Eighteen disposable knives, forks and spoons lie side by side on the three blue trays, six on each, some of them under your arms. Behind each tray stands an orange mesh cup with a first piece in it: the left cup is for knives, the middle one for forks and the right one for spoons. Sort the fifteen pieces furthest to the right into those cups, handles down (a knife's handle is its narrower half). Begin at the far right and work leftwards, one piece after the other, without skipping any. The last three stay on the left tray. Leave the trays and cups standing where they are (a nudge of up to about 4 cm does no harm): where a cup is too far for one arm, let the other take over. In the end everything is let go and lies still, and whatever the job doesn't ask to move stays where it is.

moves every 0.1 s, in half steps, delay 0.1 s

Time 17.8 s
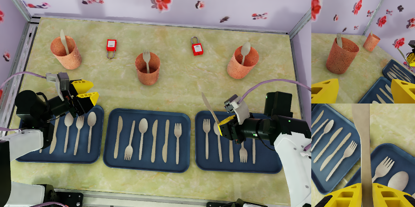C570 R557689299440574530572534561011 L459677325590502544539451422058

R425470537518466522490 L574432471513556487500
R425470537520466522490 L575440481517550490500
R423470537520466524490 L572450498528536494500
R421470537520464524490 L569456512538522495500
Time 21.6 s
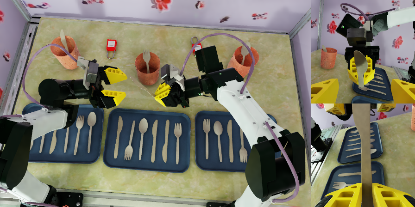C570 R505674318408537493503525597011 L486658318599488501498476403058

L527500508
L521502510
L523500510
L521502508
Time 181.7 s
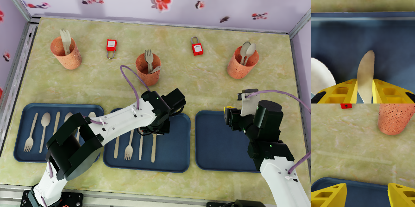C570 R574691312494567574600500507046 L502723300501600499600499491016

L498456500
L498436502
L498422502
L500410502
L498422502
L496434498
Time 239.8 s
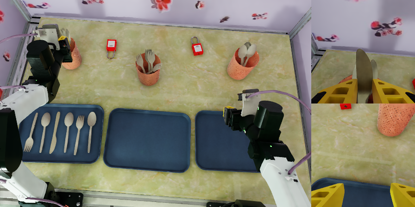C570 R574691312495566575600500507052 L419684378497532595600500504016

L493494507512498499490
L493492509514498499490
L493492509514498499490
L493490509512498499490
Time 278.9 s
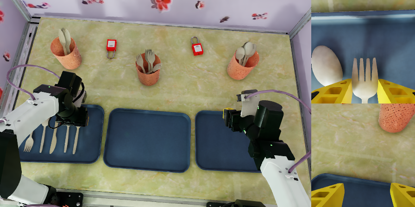C570 R574692312494569572600500509052 L433720307500600498600499495026

R501490508506504501500 L500448502
R501490508506504501500 L500444504
R501492506506504501500 L500442504506498497490
R501494506 L500448504
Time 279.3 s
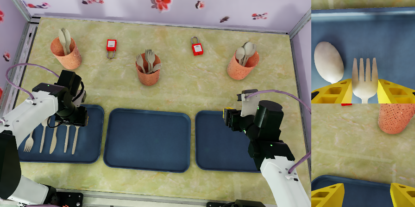C570 R574692312494568573600500508052 L432718306500600497600500495026

R500496504 L500454502
L500458502
L502460502
L502460504
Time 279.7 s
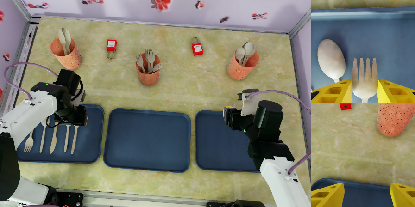C570 R574691313495566575600500507052 L432717306500600497600500495026

L503460506
L503466506
L500480500
L499496494
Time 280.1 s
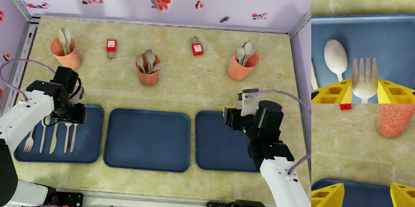C570 R574691313495566575600500507052 L433712308501600501600499495026

L499502494
hold
hold
hold
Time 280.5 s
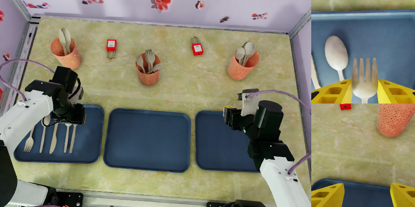C570 R574691313495566575600500507052 L432712307501600500600499495026

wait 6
L507496509504500500490
L511490515508498499490
L525476532518496498490
L539462551526492498490
L548448566536492497490
L553440576542492498490
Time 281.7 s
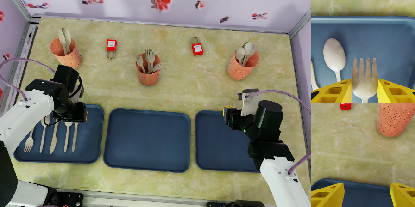C570 R574691313495566575600500507052 L435710309502600503600498498026

L549438578544490498490
L546436582546488500490
L544436584548488500490
L544432586550488500490
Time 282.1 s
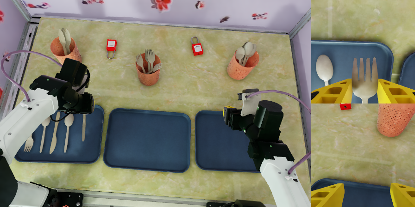C570 R574691313495566575600500507052 L442703317504598517600496501026

L548426588550490498490
L550420588552490497490
L554418589552492495490
L554418586552492495490
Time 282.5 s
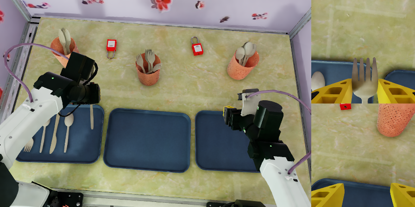C570 R574691313495566575600500507052 L449695326504594534600494504026

L556418585552490495490
L558418587552490495490
L560418587554490495490
L560420589552490495490
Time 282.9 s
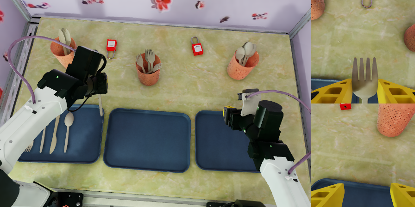C570 R574691313495566575600500507052 L456685335506586551599491505026

L560426589550490496490
L562426589550488494490
L564424585552488493490
L564420585553488491490
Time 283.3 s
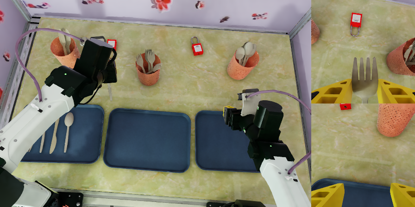C570 R574691313495566575600500507052 L464675344506576565599488505026

L566416584555488491490
L566412584555486489490
L568410582555486489490
L569408578557486487490
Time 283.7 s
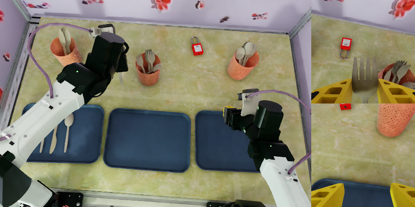C570 R574691313495566575600500507052 L472666354506562578599485505026

L567410574559486487490
L565410570559484487490
L566426562555486491490
L567440554552488493490
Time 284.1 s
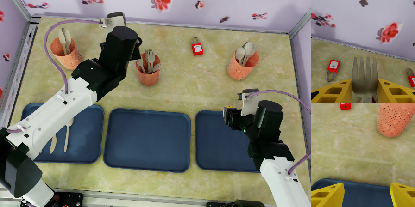C570 R574691313495566575600500507052 L481657363505545589598479505026

L560472539544490498490
L555496527538490503490
L545518514531490505490
L538542501525490510490
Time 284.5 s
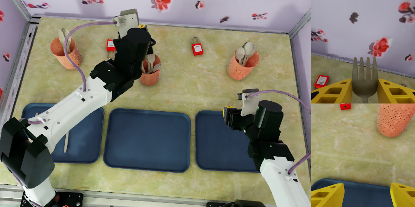C570 R574691313495566575600500507052 L489655368503531595598479504026

L531566491517492513490
L527576488513492515490
L525576486513494515490
L522572482513494515490
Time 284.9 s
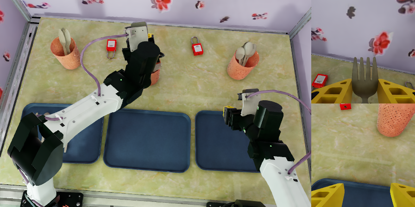C570 R574691313495566575600500507052 L493665366500528596599487504026

L520568480511496513490
L520560482509496511490
L517550484509496507490
L515544487507496505490
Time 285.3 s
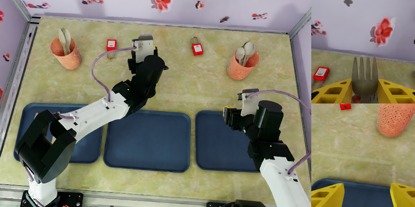C570 R574691313495566575600500507052 L495675363498528596600494504026

L511542487507496505490
L511538489505496506490
L509538489505496506490
L511536489505498506490
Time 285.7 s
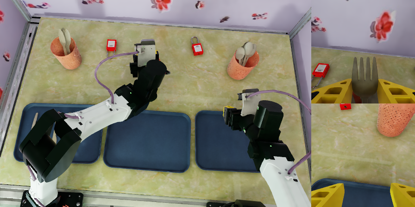C570 R574691313495566575600500507052 L495679362498528596600496504026

L509534489504498504490
L509534489504498504490
L511534489504498504490
L511532491504498504490
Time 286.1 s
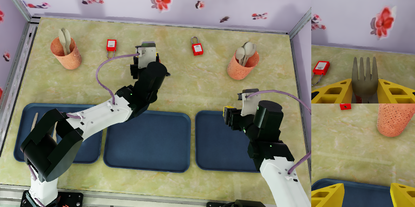C570 R574691313495566575600500507052 L495681361497529596600498503026

L511528491504498504490
L509524491506498503490
L509522491506498501490
L509522493506496501490
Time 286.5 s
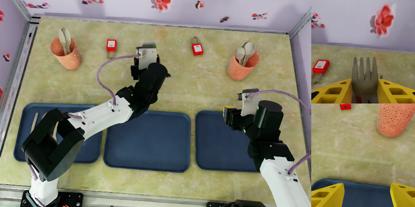C570 R574691313495566575600500507052 L495682361498530595600499503026

L509518493506496501490
L508516495506498501490
L504506498
L498494502506498497490
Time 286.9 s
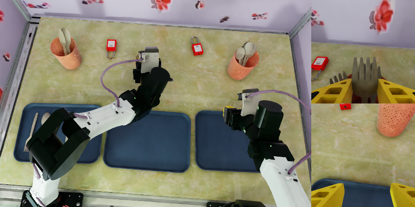C570 R574691313495566575600500507052 L497686360497529596600501503026

L500488504504498496490
L500492502
L500496502
L500496502
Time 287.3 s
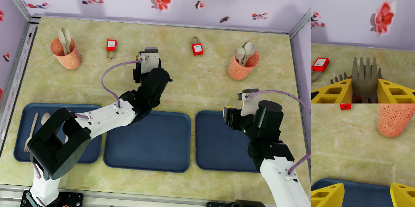C570 R574691313495566575600500507052 L497685360496527596600500504026

L500496500
L500496500
L500496500
L500496500
L500496502
hold
L500496500
hold
L502496500500500500522
L502496500500500500522
L502496500500500500520
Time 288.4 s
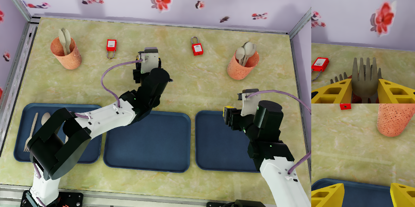C570 R574691313495566575600500507052 L497685360496527596600499504037

hold
L500496500
L502496500
L501490490
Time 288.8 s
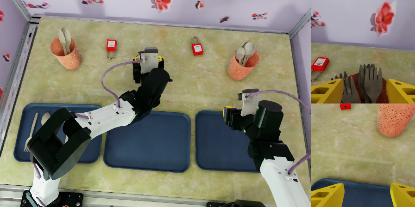C570 R574691313495566575600500507052 L496686360496527596600500504047

L500482480
L500474456498500502500
L496464436496500502500
L479470422488500501500
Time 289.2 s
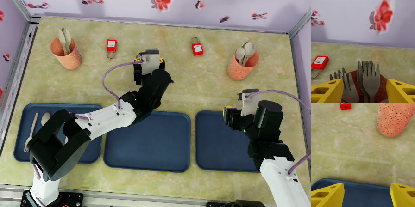C570 R574691313495566575600500507052 L498685358497529596600500503047

L463488419482502502500
L443516425474502504477
L437536427468504507477
L439550429465508507487
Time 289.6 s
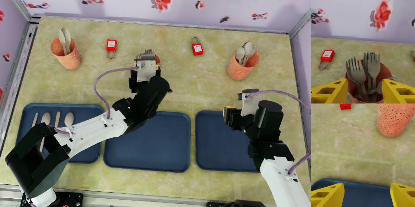C570 R574691313495566575600500507052 L494680347498535594600499502031

L442552431462510505500
L438548433462508505500
L434544436464508503500
L428542438464506503500
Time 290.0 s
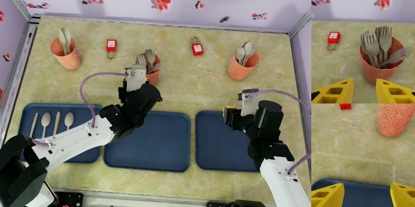C570 R574691313495566575600500507052 L487685337502549587600501498025

L422544439464504505500
L422546441466504505500
L424548439464506505500
L424550437464506505500
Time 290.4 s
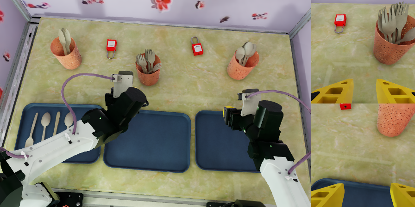C570 R574691313495566575600500507052 L477688329503561579600501495025

L426546436464506503500
L426546434464506503500
L426548434464506503500
L426550434464506505500
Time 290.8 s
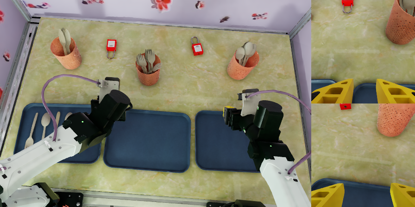C570 R574691313495566575600500507052 L467692322504571570600500494025

L428550432464508505500
L427550430463510507500
L429548428463512507500
L429548428462512505500
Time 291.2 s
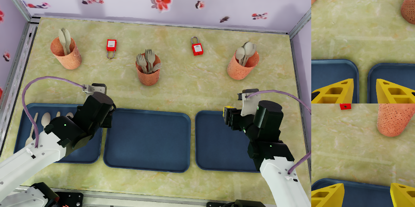C570 R574691313495566575600500507052 L457696315505580560600499494025

L431550424462512505500
L431550424464512505500
L433550422464514505500
L433548424464514505500
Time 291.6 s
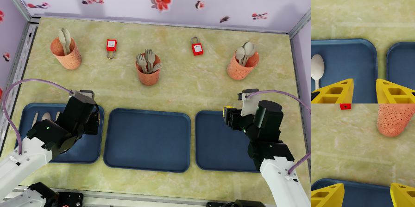C570 R574691313495566575600500507052 L447699307505587549600498493025

L433546424464514505500
L437546423464516503500
L441546423464516503500
L458540434470516503500
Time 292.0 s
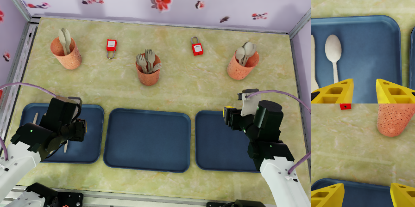C570 R574691313495566575600500507052 L436703300504592538600499492025

L465536445476508502500
L468530455482502500500
L464528459484496499500
L469526463486496499500
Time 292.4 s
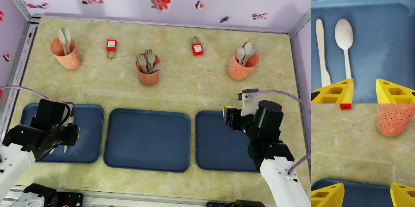C570 R574691313495566575600500507052 L430705296503595531600500492025

L477526464486498499500
L485526467488500499500
L487524467488500499500
L485524469488498497500
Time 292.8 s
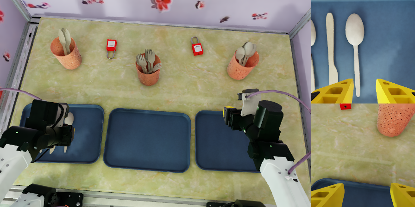C570 R574691313495566575600500507052 L426706295501595530600500496025

L481524470488496497500
L481524468488496497500
L489524467488498499500
L495524468490502499500
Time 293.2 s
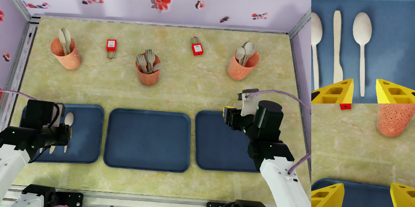C570 R574691313495566575600500507052 L423706295500596530600500501025

L499522470490502499500
L499522470490502499500
L499520472490502499500
L499520472490502499500
